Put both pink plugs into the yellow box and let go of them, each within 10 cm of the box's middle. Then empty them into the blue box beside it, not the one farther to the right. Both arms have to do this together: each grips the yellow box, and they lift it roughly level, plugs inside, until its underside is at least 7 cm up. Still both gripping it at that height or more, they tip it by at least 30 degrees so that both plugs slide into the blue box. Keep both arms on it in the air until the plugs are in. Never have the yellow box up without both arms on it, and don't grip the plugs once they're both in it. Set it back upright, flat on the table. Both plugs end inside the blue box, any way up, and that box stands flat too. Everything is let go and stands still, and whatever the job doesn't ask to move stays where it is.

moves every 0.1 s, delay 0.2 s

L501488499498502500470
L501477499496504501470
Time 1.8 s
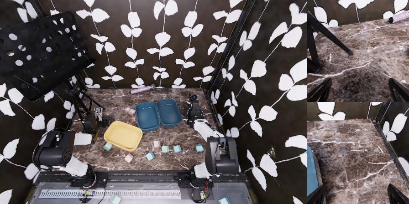C551 R567683386527559576596488475094 L403699381496543590599514498094

L510469489494507501483
L517468480494509501500
L521481470490509501500
L525497464487510502500
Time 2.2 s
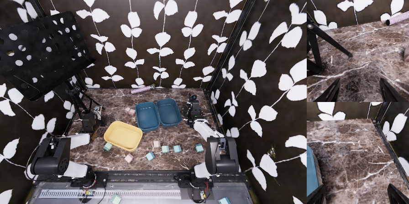C551 R567683386527559576596488475094 L404692379498544590599515495065

L527506461486510502500
L527508460486509502500
L526509458487509502500
L524511456486508502500
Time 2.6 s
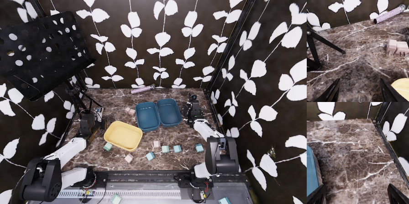C551 R567683386527559576596488475094 L412686370506550586598515484064

L522513456486507503500
L521512456486506503500
L520511456487505503500
L518510457487504503500
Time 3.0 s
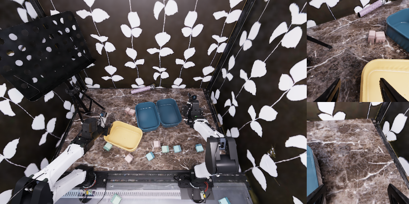C551 R567683386527559576596488475094 L422686358516557580595514471064

L517507458488503503500
L516505459488503503500
L516500461489502503500
L516496463491502502500
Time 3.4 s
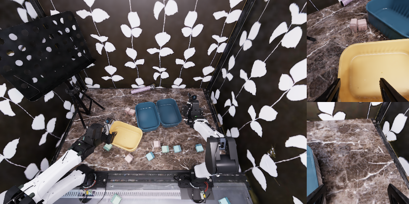C551 R567683386527559576596488475094 L431689344523567571591513459064

L515496463491502502500
L514497464491501502500
L514497465491501503500
L515496465492500503500
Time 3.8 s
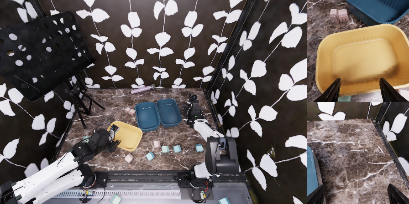C551 R567683386527559576596488475094 L440689331528574561585510449064

L514496466492500502500
L514498467492499503500
L513498469493499502500
L512497473494498502500
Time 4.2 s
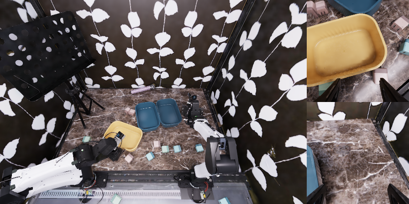C551 R567683386527559576596488475094 L448689319533579553580506441064

L507497481496497501500
L503502490497497501500
L501507496498498500500
L500510497498499501500
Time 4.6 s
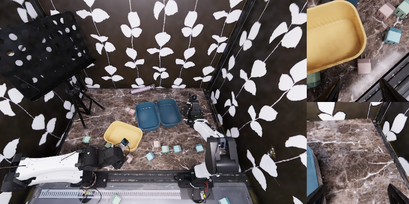C551 R567683386527559576596488475094 L454691308533584543577503436064

L501513496497500501500
L501513496497501501500
L502511496497501500500
L502509496498501500500
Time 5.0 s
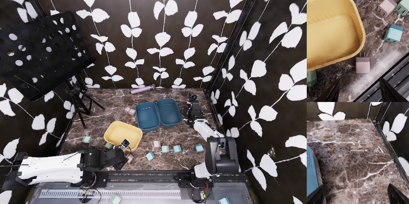C551 R567683386527559576596488475094 L454694307532585542577502436064

L503509496498502500500
L502509496498502501500
L501508496
L501505497
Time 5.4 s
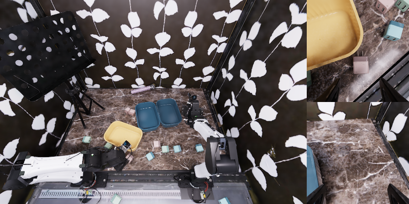C551 R567683386527559576596488475094 L455697306532586539576501436064

L500503498
L499502499
L498502499
L498502499
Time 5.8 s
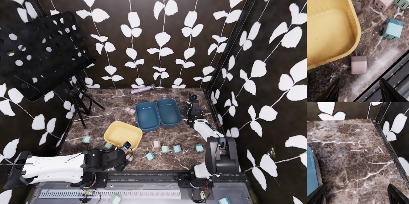C551 R567683386527559576596488475094 L456698305533586538576500435064

L498502499
L498502499
L498502499
L498502499
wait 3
L500507501
L502513503499499500500
L505521505500498500500
L509521507500498498500
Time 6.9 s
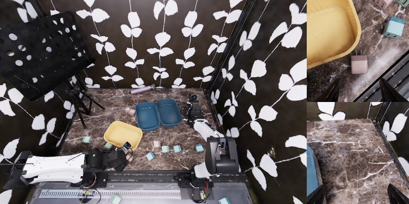C551 R567683386527559576596488475094 L455699305531587538576501435064

L511517509501497496500
L512507509501497495500
L513504508502498494500
L512504508502498495500
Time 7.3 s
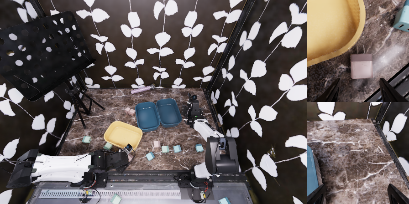C551 R567683386527559576596488475094 L455708305528589537576503436064

L509506508501498496500
L507506508501498497500
L507505507501498496500
L508505506502498497500
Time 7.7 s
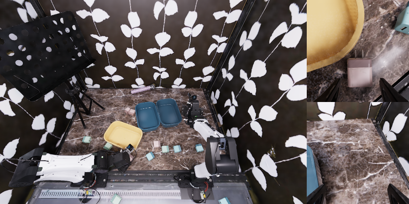C551 R567683386527559576596488475094 L457710306529588537577502436064

L507505506502498497500
L507503506502498497500
L506500506502498497500
L505497506502498497500
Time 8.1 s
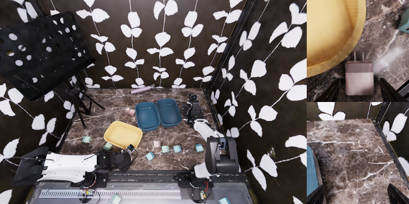C551 R567683386527559576596488475094 L457713307529588537578502437064

L504497506502498497500
L503496505501498498500
L502497505
L502497505
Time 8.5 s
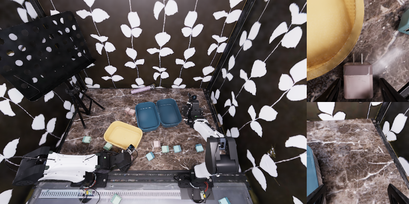C551 R567683386527559576596488475094 L458714307530588538578501437064

L502497504
L502497502
L502498501
L502498501
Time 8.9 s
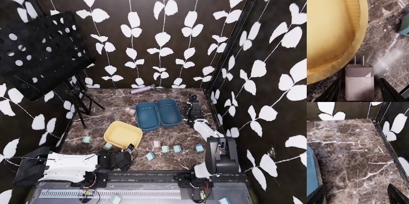C551 R567683386527559576596488475094 L458714308530588538578500438064

L502498501
L502498501
L502498501
L502498501
L501498501
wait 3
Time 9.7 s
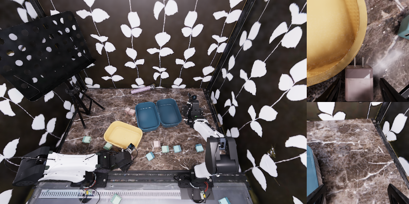C551 R567683386527559576596488475094 L459713308530587539579500438064

R500500500500500500469 L500500500500500500464
R500500500500500500469 L500500500500500500464
R500500500500500500483 L500500500500500500480
L499501499500501500488
L499501499500501500488
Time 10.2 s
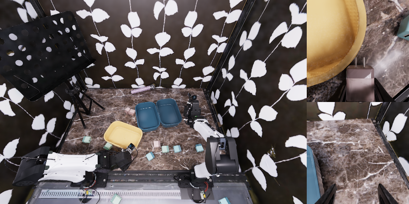C551 R567683386527559576596488475064 L459713308530587539579500438041

L499501499500500500488
R495501496498496499500
R490502492496492498500
R481505484493485496500
R474507477491480495500
R468507473489476494500
R465509472488474493500
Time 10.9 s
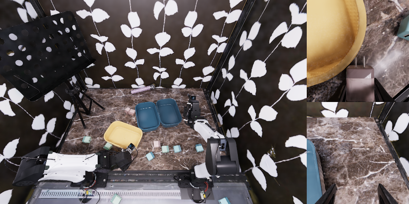C551 R565684384524561576597485481064 L459713308530587539579500438041

R465511471487473493500
R465513469486473493500
R466513468486472493500 L496492496
R466513468486472493500 L493483493500498500490
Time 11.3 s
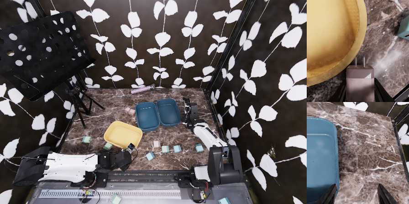C551 R556685377511566574598479505064 L459713308530587539579500438041

R468513468486474493500 L489471487500497500490
R469513469487475493500 L486463484500495501490
R475510474489479495500 L486466487500495502490
R477507476490480495500 L481467489500493504490
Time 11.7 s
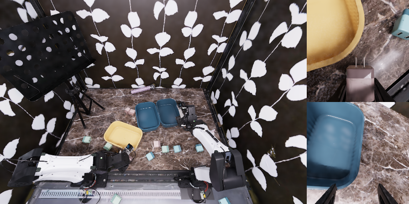C551 R546687369498574567591475532064 L458708306533586539579498439041

R476505476490480495500 L475468489499493506490
R477503479492482496500 L477470491500493506490
R475500479492480496500 L477475509500493505490
R474500478491479496500 L475483526500492506490
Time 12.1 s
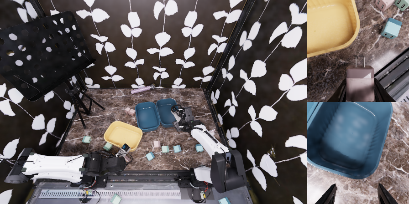C551 R541691363492581558584474548064 L456698301532586540581497441041

R478499481493482497500 L479489528500494505490
R478501480492482497500 L486493528499499504490
R478505477490481496500 L493497529498502503490
R478504479491482496500 L497498529498503501490
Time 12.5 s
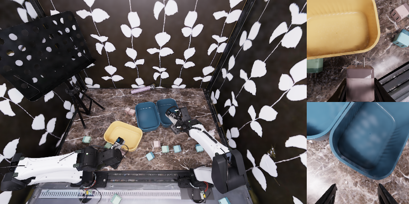C551 R533692358485585550571475565064 L448691308525586545588500452041

R477504478490481496500 L502498531499504500490
R477506476489481496500 L504498534499505499490
R479505478490483496500 L505498532500505498490
R479506477489482496500 L506496535500505497490
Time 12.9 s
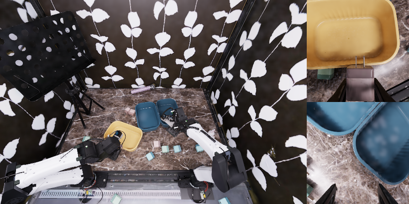C551 R527693353481589541559477578064 L443692319519587545590502457041

R479506475489481496500 L508493538501505496490
R480505477490482496500 L508493537501504496490
R479505475489481496500 L508495539502504496490
R478505474488480495500 L508497541502505496490
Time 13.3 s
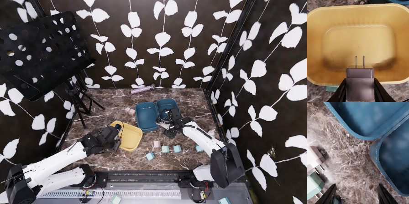C551 R521694348479593531544481588064 L441694330516588544592503460041

R481505476489482496500 L507498538502504496490
R481505474489482496500 L509509532503505496490
R483505474489483496500 L510516524503506495490
R482504475489483496500 L509522519503505495490
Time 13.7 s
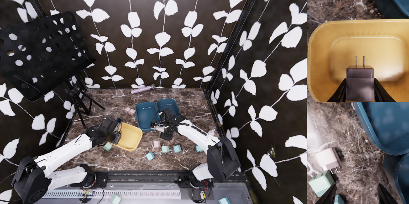C551 R514696343479596520527486595064 L439696340515589544592503462041

R488503480491488497500 L507517512501504496490
R491503482491489497500 L508514508502504496490
R493502482492490497500 L509511508502504496490
R492502483492490497500 L507515505501503497490
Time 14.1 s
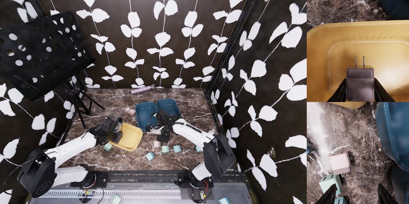C551 R509697339479597513514490599064 L439703344517588544592502461041

R493502483492491498500 L506515503500503498490
R494501484492492498500 L506512503501502497490
R495501485493493498500 L506509504501502497490
R495501485493493498500 L506509504500502497490
